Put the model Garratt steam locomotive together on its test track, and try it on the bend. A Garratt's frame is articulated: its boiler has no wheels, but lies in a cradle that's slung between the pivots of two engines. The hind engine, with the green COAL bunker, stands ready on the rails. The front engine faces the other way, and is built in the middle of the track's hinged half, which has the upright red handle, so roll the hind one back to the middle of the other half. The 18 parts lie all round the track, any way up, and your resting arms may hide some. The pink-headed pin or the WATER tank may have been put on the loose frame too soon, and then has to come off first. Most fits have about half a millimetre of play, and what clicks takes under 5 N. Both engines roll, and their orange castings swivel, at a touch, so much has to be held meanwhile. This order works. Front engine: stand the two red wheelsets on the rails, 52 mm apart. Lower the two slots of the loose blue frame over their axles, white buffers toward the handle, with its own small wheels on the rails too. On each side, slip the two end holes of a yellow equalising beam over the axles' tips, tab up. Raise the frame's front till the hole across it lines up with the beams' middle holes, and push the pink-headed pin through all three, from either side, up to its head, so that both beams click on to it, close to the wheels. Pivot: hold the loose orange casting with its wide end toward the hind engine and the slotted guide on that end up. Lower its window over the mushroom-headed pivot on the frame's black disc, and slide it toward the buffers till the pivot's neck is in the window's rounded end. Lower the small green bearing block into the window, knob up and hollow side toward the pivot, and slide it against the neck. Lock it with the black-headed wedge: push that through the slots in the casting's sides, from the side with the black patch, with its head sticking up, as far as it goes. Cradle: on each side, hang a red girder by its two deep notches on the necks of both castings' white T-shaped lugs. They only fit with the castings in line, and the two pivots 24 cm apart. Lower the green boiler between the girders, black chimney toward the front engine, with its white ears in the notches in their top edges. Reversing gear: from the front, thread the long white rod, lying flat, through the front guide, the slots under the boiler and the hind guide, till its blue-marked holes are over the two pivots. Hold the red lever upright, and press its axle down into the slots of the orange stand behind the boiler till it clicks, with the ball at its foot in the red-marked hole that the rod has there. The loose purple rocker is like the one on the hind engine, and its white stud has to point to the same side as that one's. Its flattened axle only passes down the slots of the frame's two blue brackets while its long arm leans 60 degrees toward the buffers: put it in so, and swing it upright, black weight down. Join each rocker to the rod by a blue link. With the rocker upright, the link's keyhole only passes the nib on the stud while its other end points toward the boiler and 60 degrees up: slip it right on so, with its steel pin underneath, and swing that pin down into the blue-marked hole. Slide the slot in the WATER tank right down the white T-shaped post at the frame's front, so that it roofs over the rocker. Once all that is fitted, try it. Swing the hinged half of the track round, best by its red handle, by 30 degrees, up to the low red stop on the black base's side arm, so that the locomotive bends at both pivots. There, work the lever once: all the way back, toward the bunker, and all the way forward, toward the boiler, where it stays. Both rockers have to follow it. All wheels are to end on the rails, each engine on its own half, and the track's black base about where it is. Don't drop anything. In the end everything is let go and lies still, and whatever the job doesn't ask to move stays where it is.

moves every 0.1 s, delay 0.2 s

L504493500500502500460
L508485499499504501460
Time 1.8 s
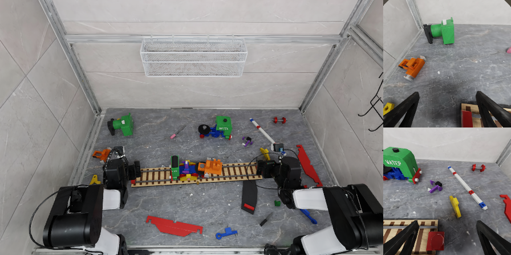C550 R584702378499545589600497503094 L427706368483547587598503517095

L517468499498509502471
L526452501499514503491
L536447502497520504495
L542454499494523506500
L545468493490525507500
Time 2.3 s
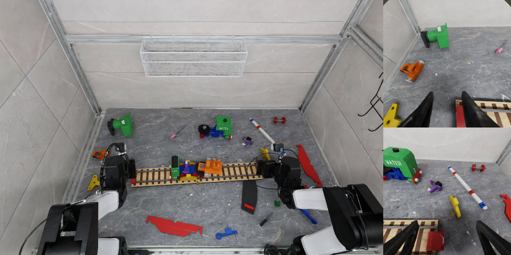C550 R584702378499545589600497503094 L432693369491546588600505508048

L546475490488526507500
L545477489489527507500
L545475490491527506500
L546475490492527506500
L547475490493527506500
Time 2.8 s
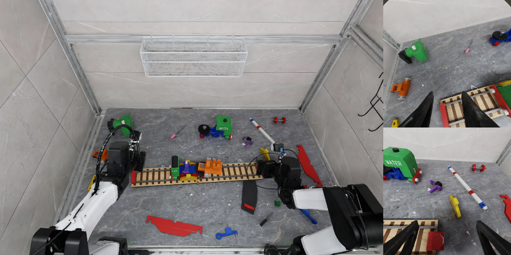C550 R584702378499545589600497503094 L448682369514556582596512476047

L547478490493528506500
L545483490493527506500
L545487490492527506500
L545487489493527506500
L545487490493528506500
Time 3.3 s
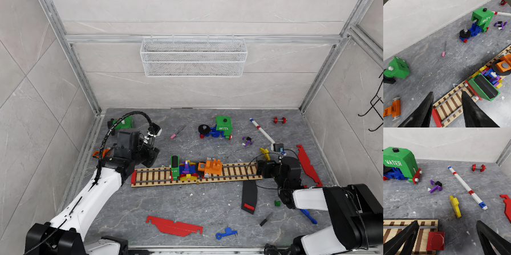C550 R584702378499545589600497503094 L465674368534564568582515445047

L545488489494528505500
L545491489494528505500
L545493487493527505500
L544495487493527505500
L543496487493527505500
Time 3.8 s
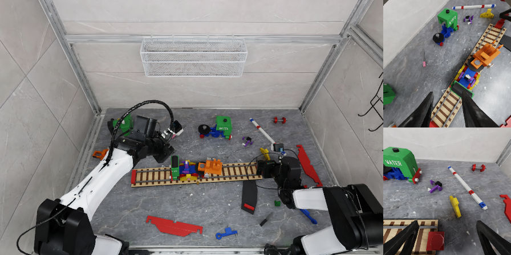C550 R584702378499545589600497503094 L482671368549573549558514420047

L543499486493528504500
L543501485493528504500
L543504484493528504500
L542506484493528504500
L541510484492528504500
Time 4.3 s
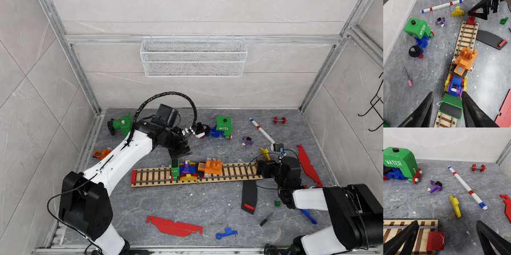C550 R584702378499545589600497503094 L499672368555579526529511405047

L539513484492526504500
L527510484493520503500
L520511484494517502500
L516510485495514501500
L517510489495512501500
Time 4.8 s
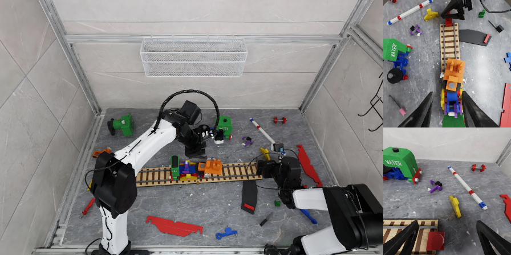C550 R584702378499545589600497503094 L513678367554584505501505400047

L517510489495511500500
L514508490495510500500
L509502490496507499500
L508500491497506499500
L508500491497505499500
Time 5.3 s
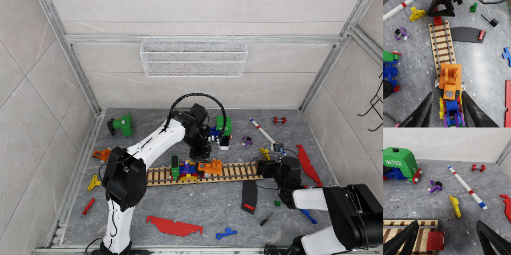C550 R584702378499545589600497503094 L518683367552585497490502401047

L509502491496506499500
L510505492496505499500
L509505492496505499500
L508503491496505499500
L507499492496504499500
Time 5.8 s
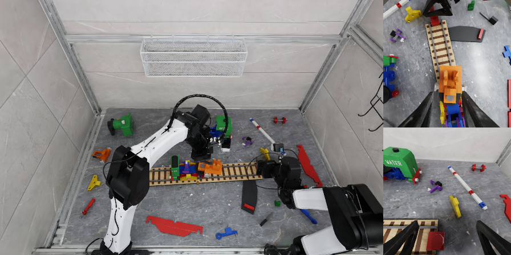C550 R584702378499545589600497503094 L519686366551586495487502401047

L506497492496503498500
L505496492497503498500
L505496492496503498500
L505496492497502498500
L504497493497502499500
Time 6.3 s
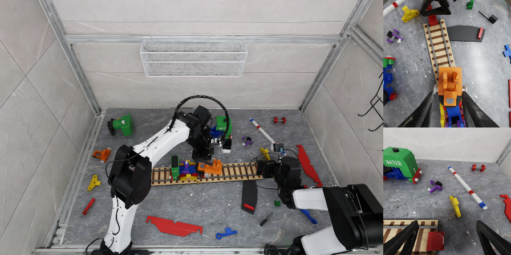C550 R584702378499545589600497503094 L520686366551586493485501401047

L502499494
L501499497
hold
hold
hold
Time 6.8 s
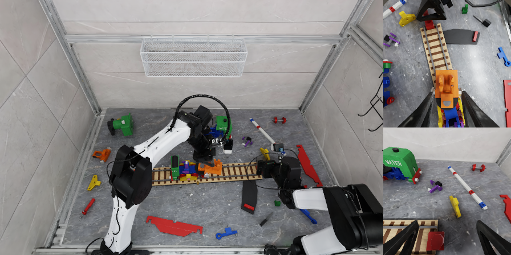C550 R584702378499545589600497503094 L521685364552585490483499401047

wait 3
L502502502501499500500
L505505504
L507509504501498500500
L510512504
L511513504502498499500
L509514503
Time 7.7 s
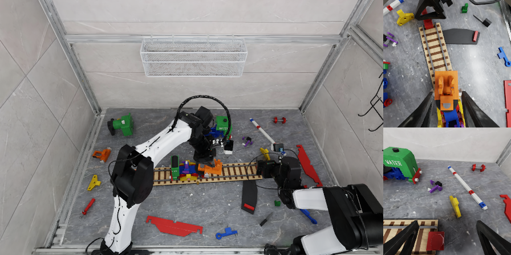C550 R584702378499545589600497503094 L523687364552585489483498402047

L507516502
L504516501
L503516500
L503516499
L502515499
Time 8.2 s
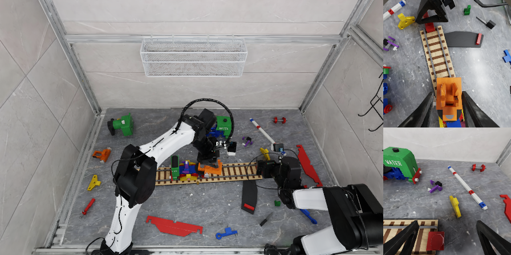C550 R584702378499545589600497503094 L526690365554584491482500402047

L501515499499498502500
L499515498499498503500
L498513498499498503500
L498511498
L498510499
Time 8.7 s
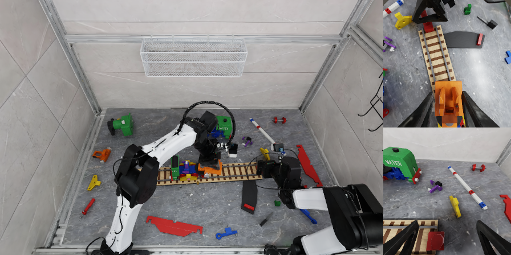C550 R584702378499545589600497503094 L527692364554584490482500402047

L497510500
L497510500
L497508501
L498505501
L499502502
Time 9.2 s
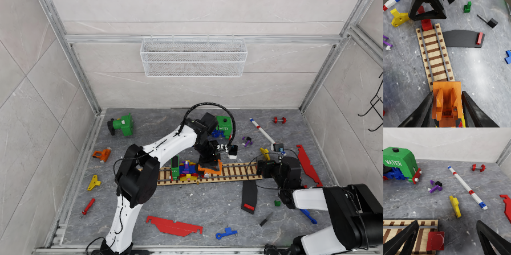C550 R584702378499545589600497503094 L527694364552585490483498401047

hold
hold
hold
L500499500500500499476
L499500501500500499476
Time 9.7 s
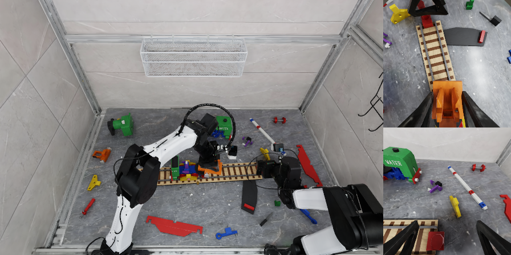C550 R584702378499545589600497503094 L526695364552585491484499401047

L499500501500500500487
L499499500500500500495
L499499501500500500495
L499499501500500500495
L497499501500500500490
L494500502
L489500502500498500490
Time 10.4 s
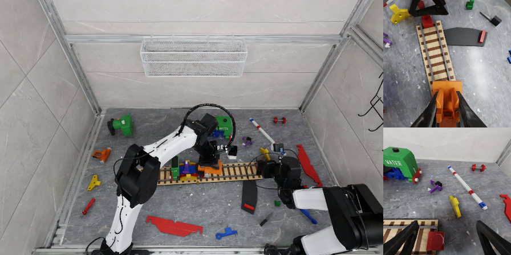C550 R584702378499545589600497503094 L526695364552585491484499401028

L484500502500497500490
L476500501500496500490
L468500502499494500504
L463500503499494500500
L461500503500493500490
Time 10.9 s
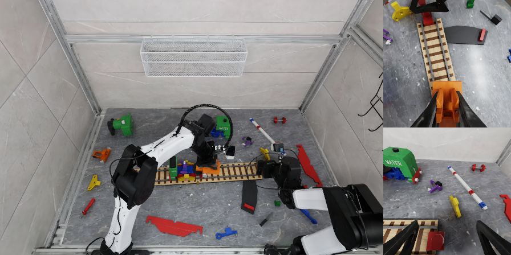C550 R584702378499545589600497503094 L522695364553585493488499401028

L461500502500493501490
L459500503500493501504
L460500502500493501500
L461500502501494501490
L469500502501495501490
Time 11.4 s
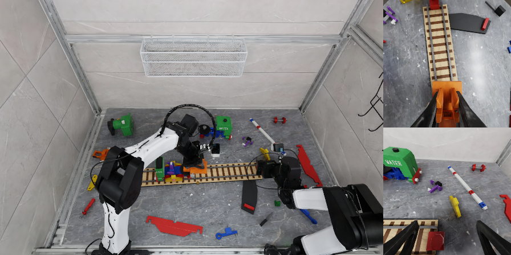C550 R584702378499545589600497503094 L508695365554584497497498400028

L473500501500496501504
L477500501500497501500
L477500501501497501490
L478500501501497501490
L480500500501497501504
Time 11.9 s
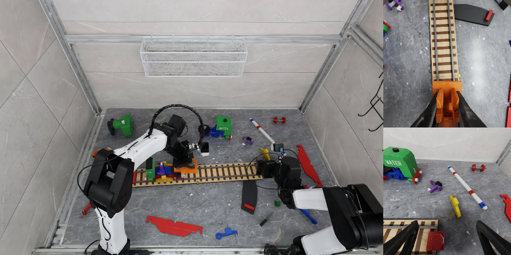C550 R584702378499545589600497503094 L499695365554584500503498400028

L482500501
L483500501500498501490
L484500500
L484500500501498501504
L485500500
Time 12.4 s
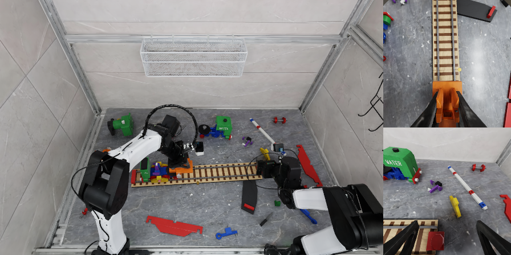C550 R584702378499545589600497503094 L495695365554584502506498400028

L488500500501499501490
L490500500
L492500500501500501504
L492500500
L492500500501500501490
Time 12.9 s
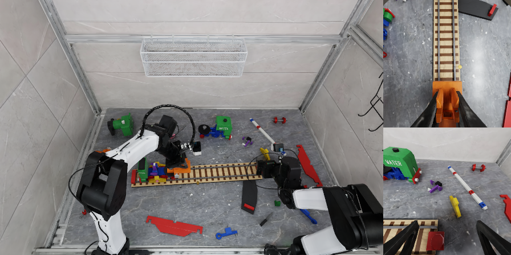C550 R584702378499545589600497503094 L493695365554584503507498400028

L492500500
L493500500500499501504
L494500500
L494500500500499501490
L494500500500500501519
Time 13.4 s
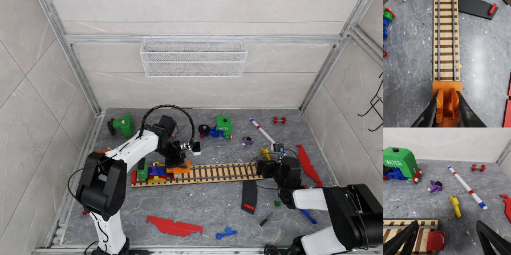C550 R584702378499545589600497503094 L493695365554584503507498400028

L496500500500500501519
L498499500500500501514
L503497498
L504497498
L504496499
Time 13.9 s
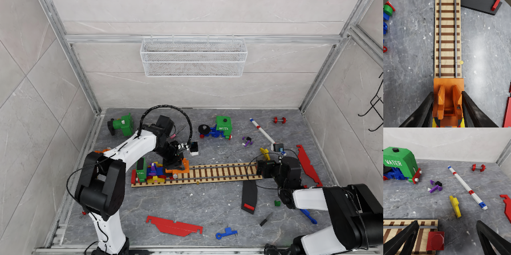C550 R584702378499545589600497503094 L490695365552585503509499400046

L503496500
L503496501
L503496501
L503496501
L503496502
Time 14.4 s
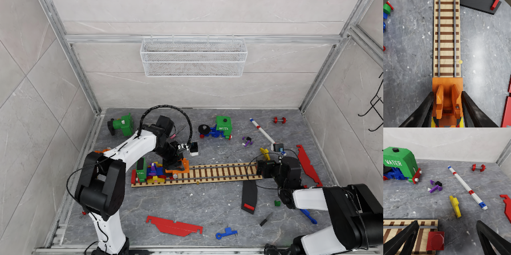C550 R584702378499545589600497503094 L490695365552585503509498400046

L503496501
L503496501
L503497501
L502497501
L502498500
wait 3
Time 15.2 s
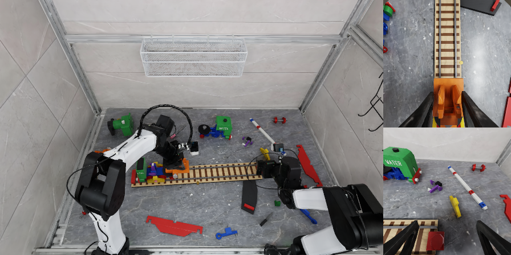C550 R584702378499545589600497503094 L490695365552585503508498400046

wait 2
R504495497498499499460 L498497500
R508490495495499497460 L496494501
R515483488490497494460 L493489500
R521475485486495491474 L490484501
R524479481481492489484 L488480500
R524490475476490488500 L485478500
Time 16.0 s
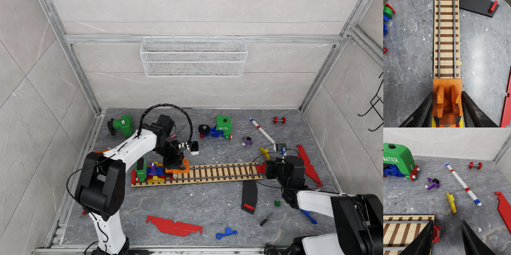C550 R589698375501550587600493502034 L490693365553585502508498400046

R523507468470488488500 L484481499
R521514463468488488500 L486484498
R521515463469487488500 L489489497
R520513463471487489500 L490491497
R522516464472487489500 L492494498
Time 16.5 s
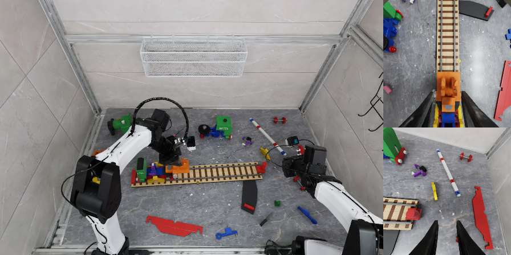C550 R602695368506571571597479512031 L487686365553585503509499400046

R521519466473488490500 L493496499
R513517473479490493500 L494496500
R510515478483491494500 L495497501
R510512482486493494500 L495497501
R512511485488494494500 L495497501
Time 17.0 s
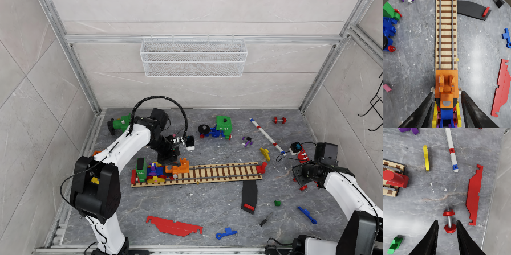C550 R610702358509586550592474529031 L486686364553585502508497400046

R512509488490495495500 L496497501
R510506490491496495500 L497497501
R507503493493497497500
R505502494494497497500
R506502494495498498500
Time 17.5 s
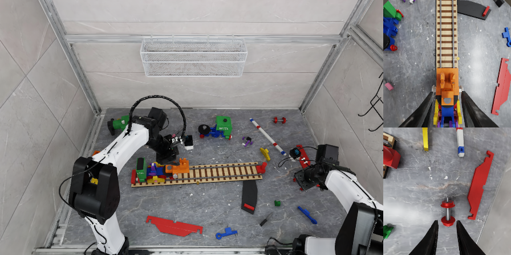C550 R614706354512590541589472536031 L485684365553585503508499400046

R506503493495498498500
R507505493494498498500
R505506493494498498500
R504504494495498499500
R502501495496499499500
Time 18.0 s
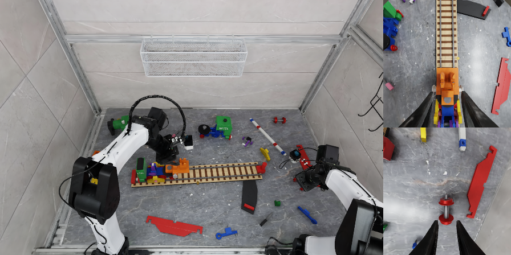C550 R616708353514591538588471538031 L485685365553585503508499400046

R502500496497499500500
R501500496497499500500
R500500496497499500500
R500500496497499500500
R500500496
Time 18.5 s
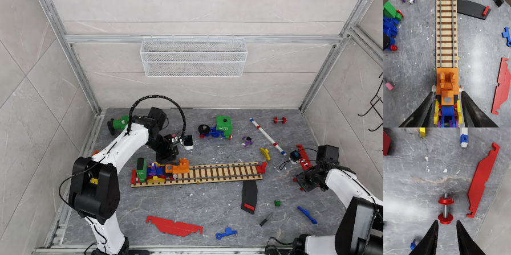C550 R616709352514592538587470539031 L485685365553585503508499400046

R501500498
R501499499
hold
hold
hold
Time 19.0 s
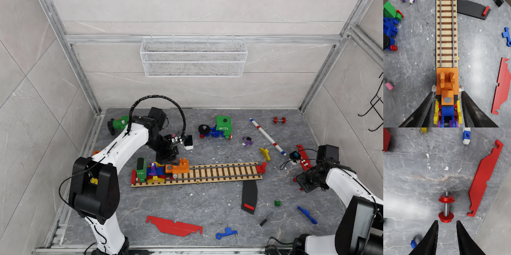C550 R616709351514592535587471541031 L485685365553585503508499400046

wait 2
R501501504502502500500
R502502507503503500500
R502510510503505500500
R502516512504506501500
R501515511504505501500
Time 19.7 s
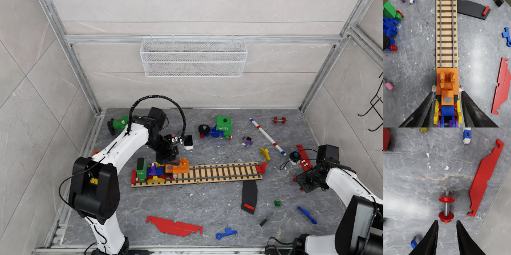C550 R617709352515592535587471540031 L485685365553585503508499400046

R500516508503504501500
R499516505
R498518503
R498518501500501501500
R498516501
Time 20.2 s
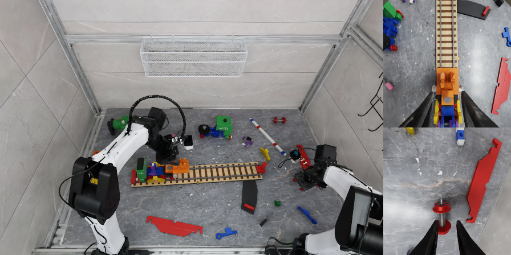C550 R618713356516592537589471536031 L485685365553585503508499400046

R498515501
R497513499
R496513497
R496513495499500501500
R496512495
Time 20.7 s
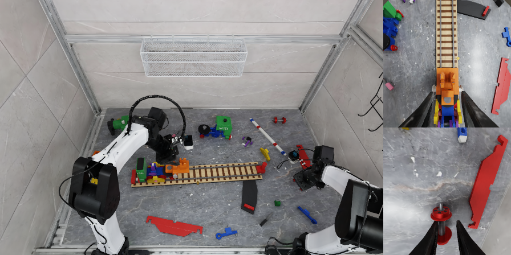C550 R619716357516592537589471536031 L485684365553585503508499400046

R496510495
R495509495
R495508496
R495508496
R496508496
R496507496
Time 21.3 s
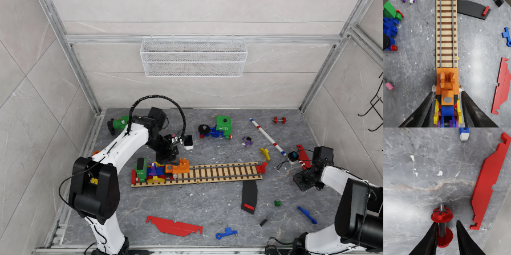C550 R619718356516592536589471536031 L485684365553585503508499400046

R497504498
R498502500
hold
hold
hold
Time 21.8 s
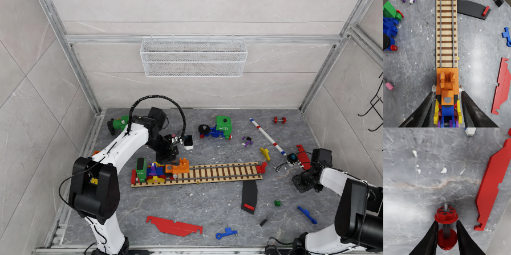C550 R618719355515592536589471536031 L485684365553585503508499400046

R499500500499500500478
R499500499499500500478
R500500499499500500489
hold
hold
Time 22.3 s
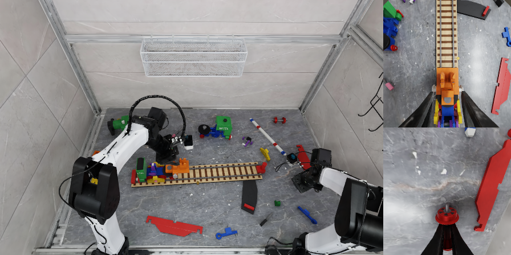C550 R618719356515592536589471536012 L485684365553585503508499400046

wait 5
R500498499500500500495
R500496499
R500490500
R500484500
R495472502500501501490
R492460506502501501490
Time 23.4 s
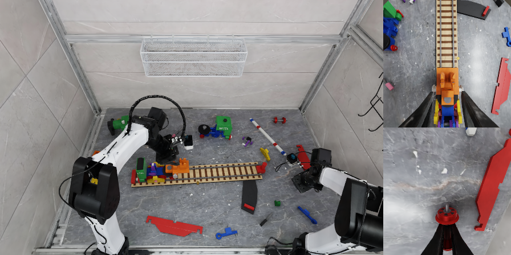C550 R617719354514593534589473536012 L485684365553585503508499400046

R481447513503503504490
R471442515503505506490
R464451512501507509490
R461462508499509511490
R461470505498510512490
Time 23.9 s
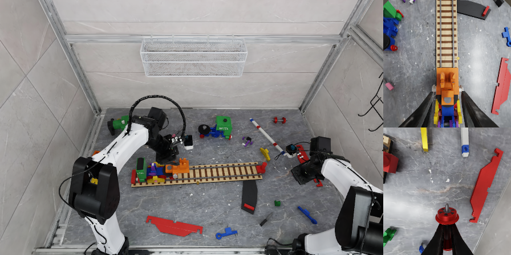C550 R609704359510594533591478535012 L485684365553585503508499400046

R473479503499508509490
R471483507500508510490
R466486509499509511490
R469487511500508510490
R463488515501507512490
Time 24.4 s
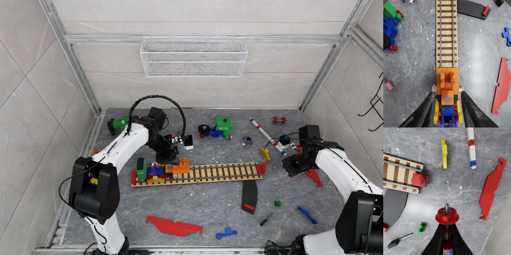C550 R597697360504596528595488528012 L485684365553585503508499400046

R461491515501509513490
R456492517501510514490
R465492514502507511490
R466495515502508512490
R464499517502508513490
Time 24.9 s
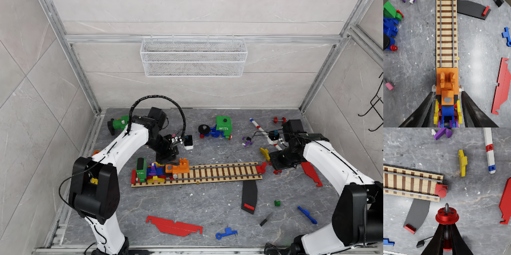C550 R582696363495597525598500521012 L485684365553585503508499400046

R457503521502509514490
R465499520504506511490
R467502522506507511490
R469504523507507511490
R468508524506506511490
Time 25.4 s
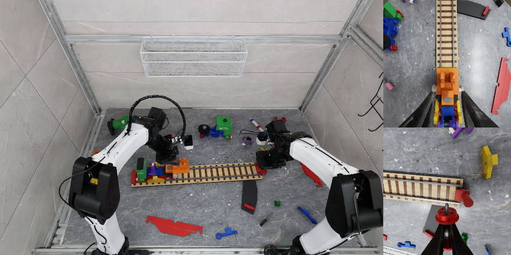C550 R570701364487597520599510512012 L485684365553585503508499400046

R470510519505504511490
R477511515504504509490
R482510513505503508490
R485510511504502507490
R486509510504501506490
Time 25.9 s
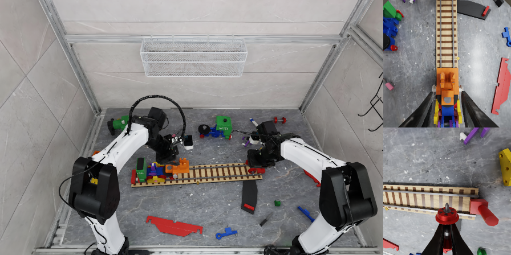C550 R563706369482596523598517505012 L485684365553585503508499400046

R487507509504500505490
R488505509505500505490
R489504508504500505490
R490505507504500505490
R491506507504499504490
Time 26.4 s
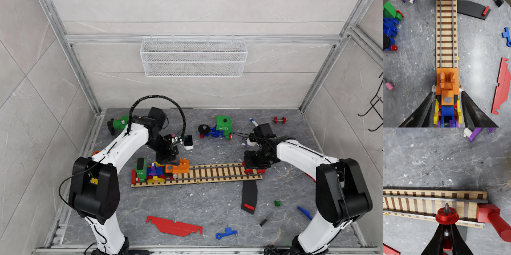C550 R560710369480595523598520503012 L485684365553585503508499400046

R491504506504499504490
R492501506504499504490
R492498506504499504490
R493498505504499503490
R493498505503498503490
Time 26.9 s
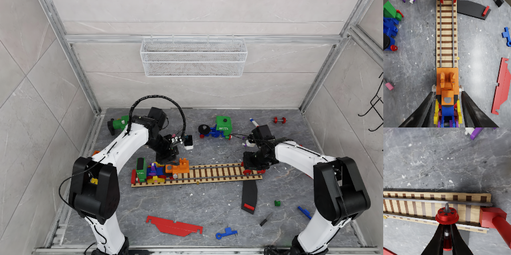C550 R560712370479595523598521502012 L485684365553585503508499400046

R493498505503498503490
R494498504503499503490
R496499503502499502490
R498499501
R499499501
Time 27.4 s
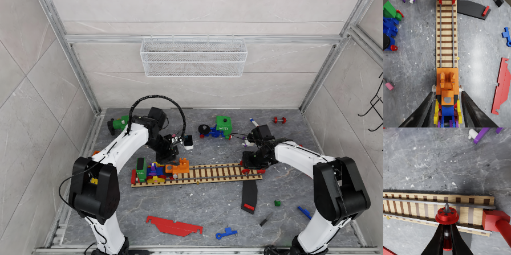C550 R558712371477594525597523504012 L485684365553585503508499400046

hold
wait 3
R501502500
R502505500501500500490
R503507500
R503506500
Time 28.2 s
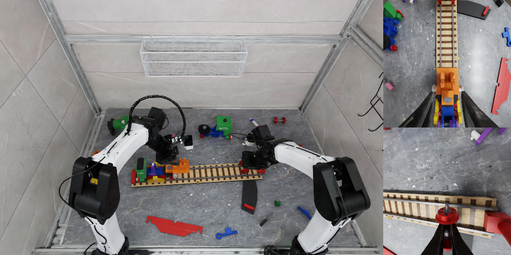C550 R558712371476594526597524504012 L485684365553585503508499400046

R502503502
R501501502
R501501501
R501502501
R501502500
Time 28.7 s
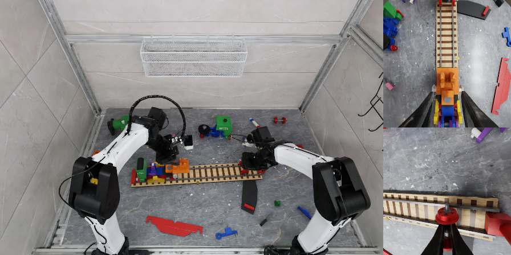C550 R558713371476593527597524504012 L485684365553585503508499400046

R501502500
R501502500
hold
hold
hold
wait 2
